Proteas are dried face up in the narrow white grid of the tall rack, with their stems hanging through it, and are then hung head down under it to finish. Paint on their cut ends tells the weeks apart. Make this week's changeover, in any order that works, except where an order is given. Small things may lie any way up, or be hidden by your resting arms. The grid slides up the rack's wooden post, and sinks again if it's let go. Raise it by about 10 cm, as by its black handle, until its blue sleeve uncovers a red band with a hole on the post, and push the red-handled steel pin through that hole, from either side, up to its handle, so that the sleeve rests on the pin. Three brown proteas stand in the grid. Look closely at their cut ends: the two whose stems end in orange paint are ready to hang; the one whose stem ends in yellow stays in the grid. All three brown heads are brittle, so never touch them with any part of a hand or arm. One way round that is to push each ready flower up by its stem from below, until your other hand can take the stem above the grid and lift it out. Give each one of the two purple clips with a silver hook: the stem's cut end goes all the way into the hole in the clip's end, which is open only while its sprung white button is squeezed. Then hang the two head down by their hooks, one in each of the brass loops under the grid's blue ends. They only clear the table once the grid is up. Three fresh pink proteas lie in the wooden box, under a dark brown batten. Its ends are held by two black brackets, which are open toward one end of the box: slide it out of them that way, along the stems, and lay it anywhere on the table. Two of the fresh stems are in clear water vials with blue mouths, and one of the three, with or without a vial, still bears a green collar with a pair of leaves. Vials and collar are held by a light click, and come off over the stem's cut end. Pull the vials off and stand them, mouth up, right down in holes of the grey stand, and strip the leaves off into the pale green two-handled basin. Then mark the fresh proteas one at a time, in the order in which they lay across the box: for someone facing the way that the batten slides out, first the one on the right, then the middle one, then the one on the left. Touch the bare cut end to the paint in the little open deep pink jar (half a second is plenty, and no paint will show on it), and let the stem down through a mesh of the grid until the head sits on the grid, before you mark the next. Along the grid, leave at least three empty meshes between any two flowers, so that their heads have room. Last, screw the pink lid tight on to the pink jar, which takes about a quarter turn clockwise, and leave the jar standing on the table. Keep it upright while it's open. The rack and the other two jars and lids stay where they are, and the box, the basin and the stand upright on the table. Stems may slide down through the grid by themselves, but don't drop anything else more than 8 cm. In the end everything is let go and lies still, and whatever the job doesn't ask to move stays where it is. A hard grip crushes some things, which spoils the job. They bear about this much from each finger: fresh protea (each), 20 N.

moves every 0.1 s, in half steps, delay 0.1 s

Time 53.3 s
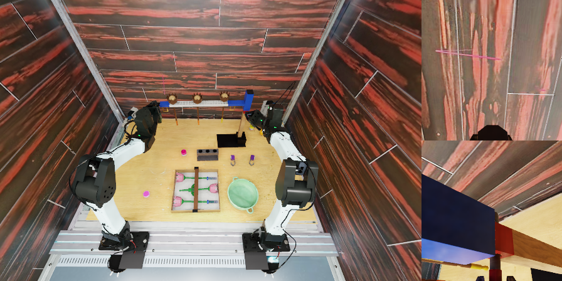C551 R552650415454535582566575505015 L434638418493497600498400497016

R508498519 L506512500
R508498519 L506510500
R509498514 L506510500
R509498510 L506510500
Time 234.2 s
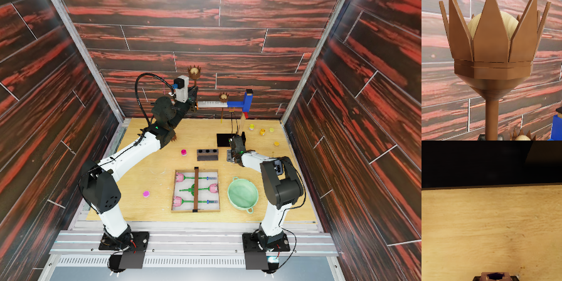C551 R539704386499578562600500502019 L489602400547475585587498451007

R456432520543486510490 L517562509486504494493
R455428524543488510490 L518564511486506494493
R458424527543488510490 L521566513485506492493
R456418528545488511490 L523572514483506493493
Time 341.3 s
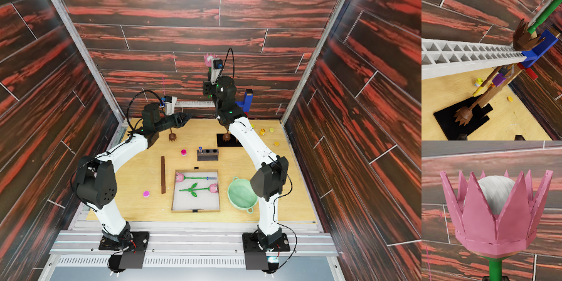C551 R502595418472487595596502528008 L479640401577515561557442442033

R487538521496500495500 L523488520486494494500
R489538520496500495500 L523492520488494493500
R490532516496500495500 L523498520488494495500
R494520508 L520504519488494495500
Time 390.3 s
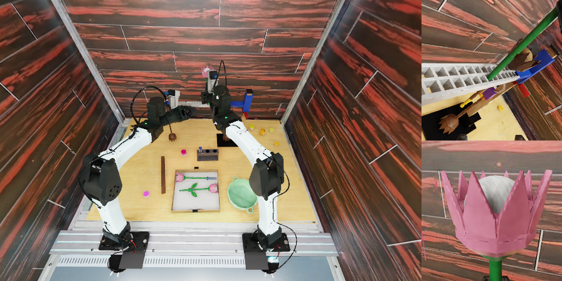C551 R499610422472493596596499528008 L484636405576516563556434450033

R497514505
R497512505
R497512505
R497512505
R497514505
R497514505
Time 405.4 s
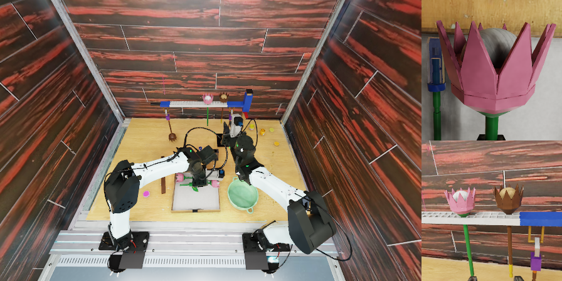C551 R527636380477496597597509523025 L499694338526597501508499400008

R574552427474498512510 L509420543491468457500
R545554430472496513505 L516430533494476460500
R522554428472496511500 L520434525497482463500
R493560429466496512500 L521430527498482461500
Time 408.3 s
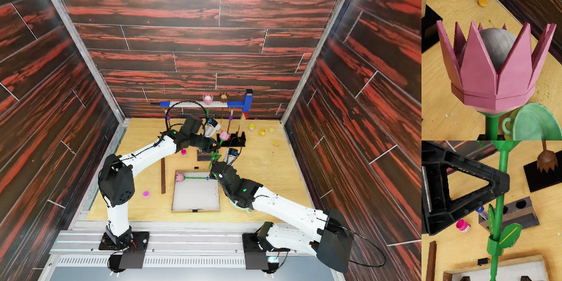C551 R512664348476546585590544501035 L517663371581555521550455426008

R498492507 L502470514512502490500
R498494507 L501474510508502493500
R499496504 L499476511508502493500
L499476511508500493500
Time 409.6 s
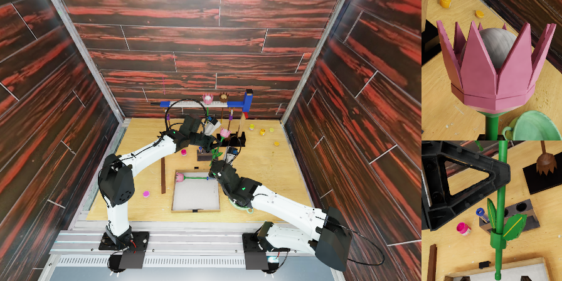C551 R512663349478546586590544499035 L517661372583551524548457424008

L498492499
L496492499
L496492499
L496492499
L496494499
L497494497
L497494497
L496494499
R500508515 L495494497
R500516527499502502500 L497494497
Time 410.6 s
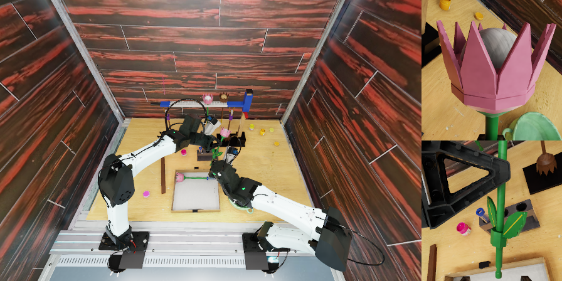C551 R512663349478546586590544499035 L517660373583550524548457424008

R496526541 L497494497
R492526549 L495494497
R486522544502496506500 L495494497
R486512529502494506500 L495494497
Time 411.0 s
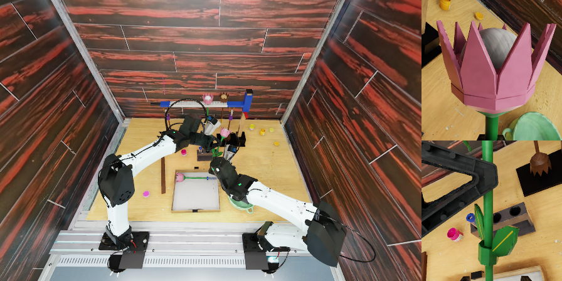C551 R513668356482548586590543495035 L517660373583550524548457424008

R484508524504492505500 L495494497
R486506521504492505500 L497494497
R486508523503494503500 L495494497
R487510521501494502500 L495494497
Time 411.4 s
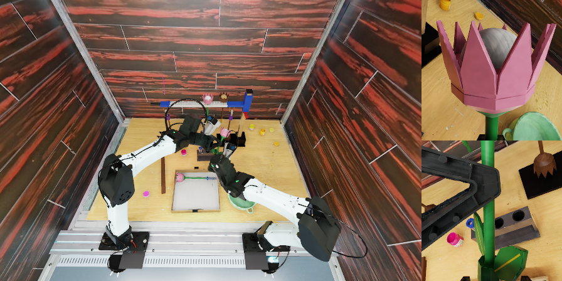C551 R512670359481548586589544495035 L517660373583550524548457424008

R488506516501494502500 L495494497
R489502518503494503500 L495494497
R489498518504494505500 L497494497
R487498521504494505500 L497494497
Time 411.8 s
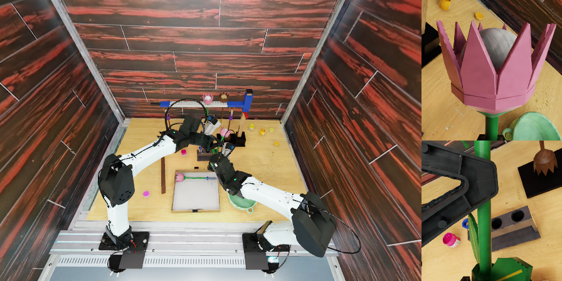C551 R511672361481549585590544495035 L517660373583550524548457424008

R488496516503494503500 L497494497
R489492512503494503500 L497494497
R492490507503494503500 L497496497
R493492504503494503500 L495494497
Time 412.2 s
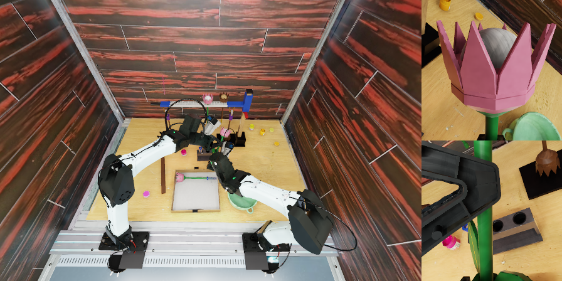C551 R511673363481549585590544495035 L517660373583550524548457424008

R493492504503496503500 L497494497
R493492504503496503500 L497494497
R493492504503496503500 L497496497
R493492504503496503500 L497496497
R493494504503496503500 L497496497
R493494504503496503500 L497496497
R495494504503496503500 L497496497
R495496504 L497496497
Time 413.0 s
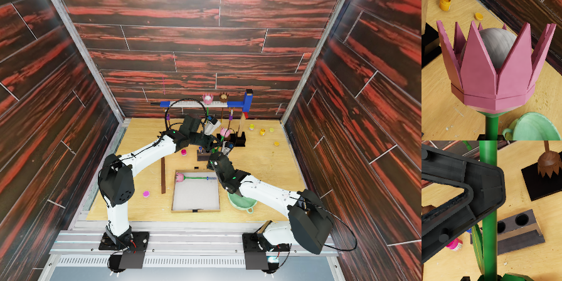C551 R510672363480548586589545496035 L517660373583550524548457424008

R497498503 L497494497
L498492499
L498490499
L498492499
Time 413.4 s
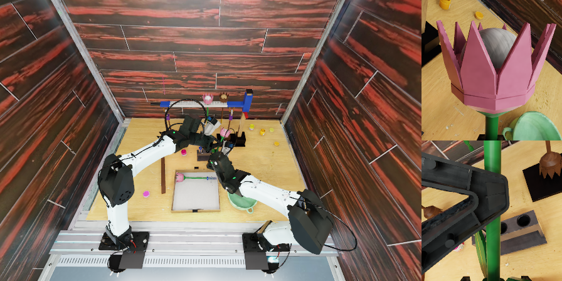C551 R510672363479547586589545497035 L517661373583550524548456424008

L499492498
L499492498
L499492498
L499492498
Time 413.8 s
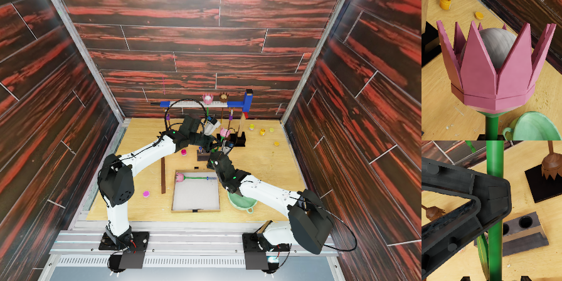C551 R510671364478546586589546498035 L517661373583550524548456424008

R501504498 L499492498
R501506498 L499494498
R501506498 L499496498
R503506497
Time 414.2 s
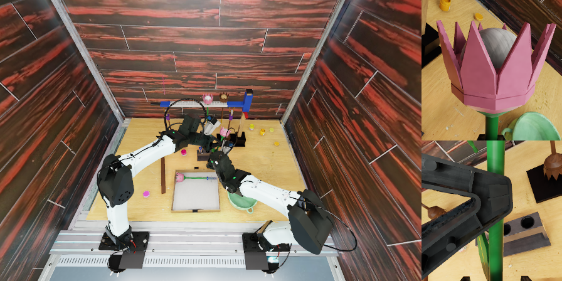C551 R509671364478546586589546498035 L517660372583550524548457424008

R503506497
R503506497
R503506497
R503506497498500499479
R503506497498500499479
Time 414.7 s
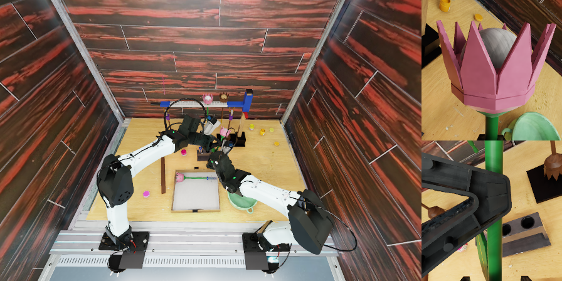C551 R509671364478546586589546498026 L517660372583550524548457424008

R503506497498500499489
R504506499
R504506499
R503506497
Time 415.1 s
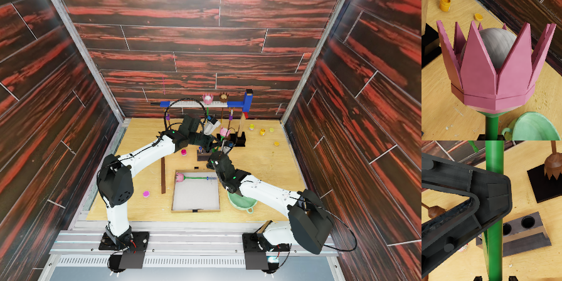C551 R509671364477546586589546499018 L517660372583550524548457424008

R503504497499500498506
R503506497
R504506499
R504504499
R504504499
R504504499
R504504499
R504504499
R504504499
R504504499
R504504499
R503504497
R503504497
R503504497
R504504499
R504504499
R504504499
R504504499
R504504499
R503504497
R504504499
R504502499
hold
R502502499
R502502499
R496518489493498496500 L503480510505500496500
R491536478488494493500 L503462518512498492500
R488554466483490491500 L506442525519498488500
R487570456477488486500 L508422533524496484500
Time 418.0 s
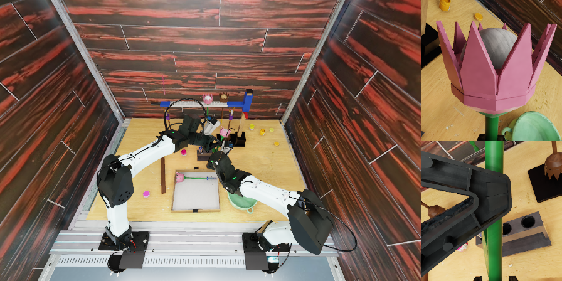C551 R509672363477547585589546499018 L517660372583550524548457423008

R486570454479490487500 L510422533524496484500
R483560459485492492500 L509430531519498486500
R482566455485494492500 L510432533519498486500
R480568454486494494500 L511430534519498486500
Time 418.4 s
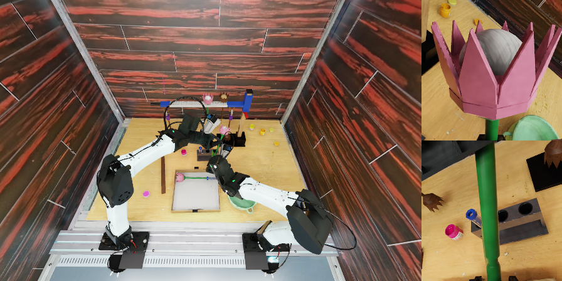C551 R508677359476549584590543500018 L517656374584548526547458422008

R478566456486494494500 L512440534517498488500
R476564457488494495500 L512448534515498489500
R476538468 L511478528507498496500
R472520475502500506500 L508504525
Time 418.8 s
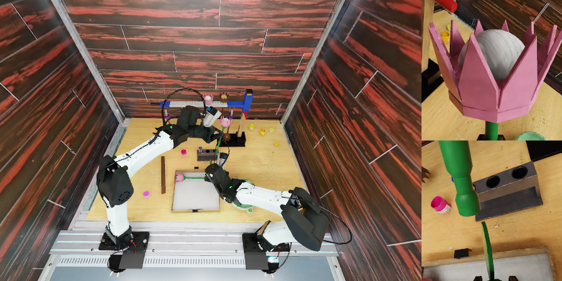C551 R506688352476557578593538501018 L519645376587540530545463419008

R474508485504504507500 L507516523
R479500494505504509500 L504528520495498504500
R482488501510508512500 L504550513488500508500
R483482505512510513500 L505562509483500512500
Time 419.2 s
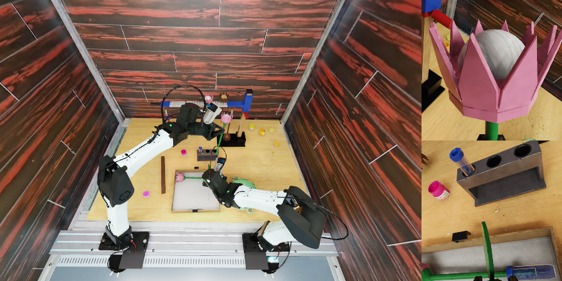C551 R505690349476557578592538501018 L519642377587538531544463418008

R480480504514510512500 L506568506481502514500
R483482505512508511500 L506562506483502512500
R485482507512508511500 L506556505485502511500
R485482507512508511500 L505552503486502510500
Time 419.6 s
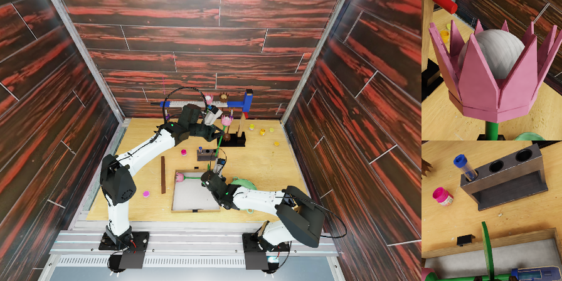C551 R504689349477554581592540500018 L520647377586543528546461420008

R485482505512508511500 L505550503486502510500
R482482503512508511500 L505552503485502511500
R484484503510508512500 L504554501485502511500
R486486502509506510500 L505552503486502510500
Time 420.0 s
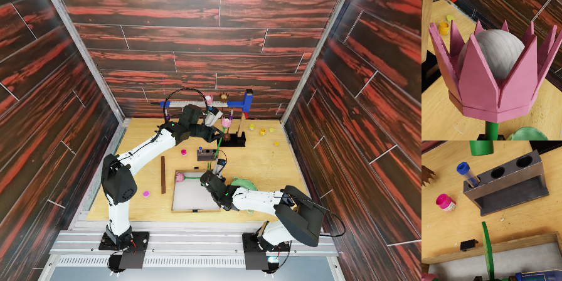C551 R503688349478550583591542499018 L519649376585546526546459422008

R489488504507506508500 L505546503490502507500
R489488504507504508500 L506540505492502507500
R486488502504502507500 L506536506493502504500
R486490502504502507500 L506536506493500504500
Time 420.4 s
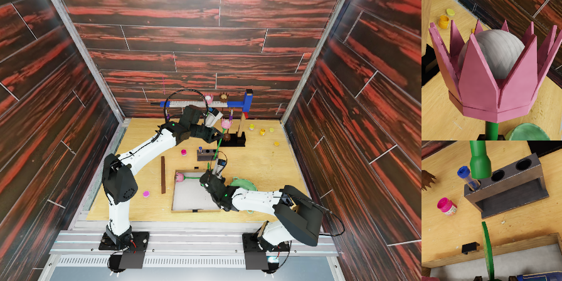C551 R503688350478549584590543498018 L519650376584548525547458422008

R486490502504502507500 L508536506493500504500
R486490502504502507500 L506536506494500506500
R486490502504502507500 L506536506494500506500
R486490502504502507500 L505536509494500506500
R486490502504502507500 L505536509493500504500
R488490502504502505500 L505536509493500504500
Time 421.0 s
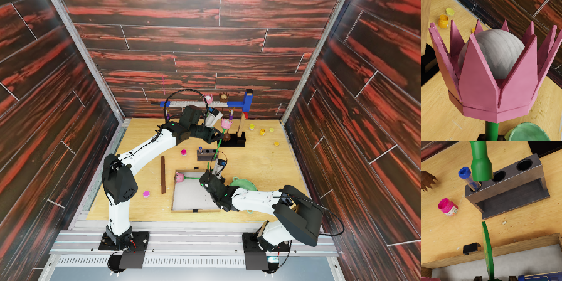C551 R503688350478549585590544498018 L519650376584548525547458422008

R490490501 L506536506493500504500
R492490502 L508536506493500504500
R495490504 L506536506493500504500
R495490504 L507536508493500504500
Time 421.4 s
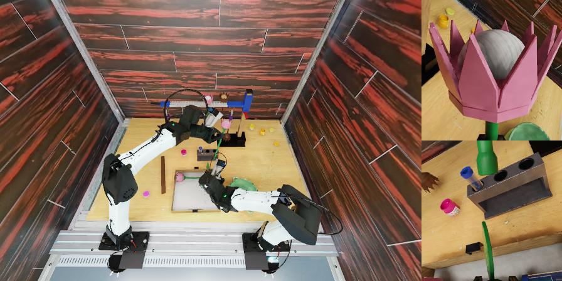C551 R502688349478548585589545498018 L519650376584548525547458422008

R495490504 L507536508493500504500
R495490504 L506536506493500504500
R495490504 L507536508493500504500
R495490504 L507536508493500504500
R495490504 L507536508493500504500
R497492503 L507536508493500504500
R498496501 L506536506493500504500
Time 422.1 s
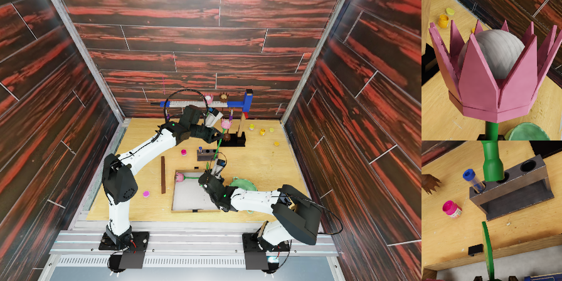C551 R502687350478547585589545498018 L519650376584548525547458422008

L506532506495500504500
L503520503
L501508502
L501506502
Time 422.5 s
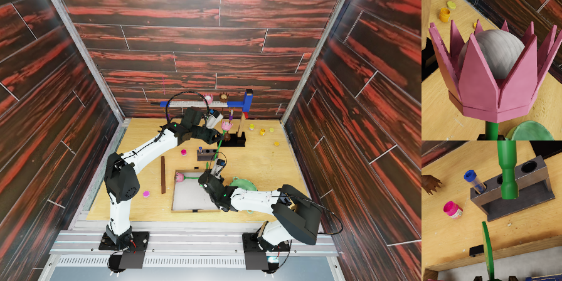C551 R502687350478547585589545498018 L520654376584550524547457423008

L501506502
R516504497495500497500 L502506501
R532508494489502493500 L502506501
R558512484481504485500 L501506502
R577516477471504482500 L501506502
R600524465459506477500 L495508506
R612532455449506472500 L492508509500498500500
